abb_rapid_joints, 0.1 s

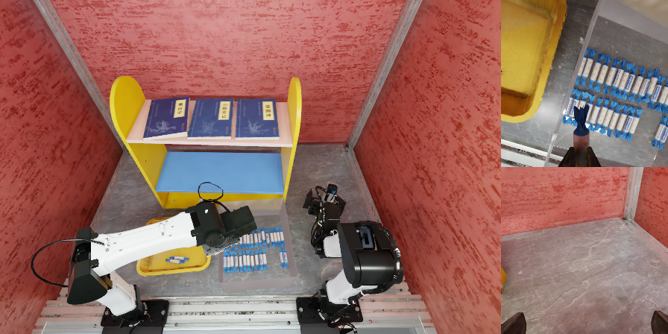R joints -1 91 15 62 11 6, 372 -344 115, 95 -21 -23, -23 -97 -5, 93. L joints -67 96 86 -75 -18 -91, 171 27 181, 32 2 -95, 39 -91 11, 10. Camera -118 -62 887, 63 0 -77, -1 -100 -1
T_ROB_R: MoveAbsJ [-0.9,90.9,14.6,62.5,11.0,5.9], vmax, fine, tool0;
T_ROB_R: g_MoveTo 93.2;
T_ROB_L: MoveAbsJ [-67.3,95.6,86.5,-75.0,-17.9,-90.7], vmax, fine, tool0;
T_ROB_L: g_MoveTo 9.7;

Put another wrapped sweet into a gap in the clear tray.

T_ROB_L: MoveAbsJ [-69.4,99.9,89.8,-70.6,-17.1,-90.4], vmax, fine, tool0;
T_ROB_L: g_MoveTo 5.8;
